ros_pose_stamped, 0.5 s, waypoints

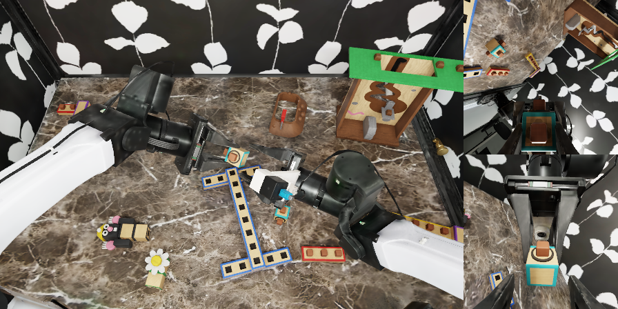R 289 -26 221, 49 87 -8, 70 -33 64, 56. L 305 15 227, 4 -86 -50, 68 -34 64, 31. Camera 1 5 712, 53 1 -85, 0 -100 -1
right_pose: {position: {x: 0.2887, y: -0.0265, z: 0.2207}, orientation: {x: -0.470, y: -0.564, z: -0.668, w: 0.125}}
right_gripper: {position: 0.0564}
left_pose: {position: {x: 0.3047, y: 0.0146, z: 0.2272}, orientation: {x: 0.803, y: 0.328, z: -0.166, w: 0.469}}
left_gripper: {position: 0.0310}

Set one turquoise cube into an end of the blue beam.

right_pose: {position: {x: 0.2950, y: -0.0137, z: 0.2209}, orientation: {x: -0.469, y: -0.561, z: -0.671, w: 0.125}}
right_gripper: {position: 0.0554}
left_pose: {position: {x: 0.3047, y: 0.0146, z: 0.2271}, orientation: {x: 0.803, y: 0.328, z: -0.165, w: 0.470}}
left_gripper: {position: 0.0000}
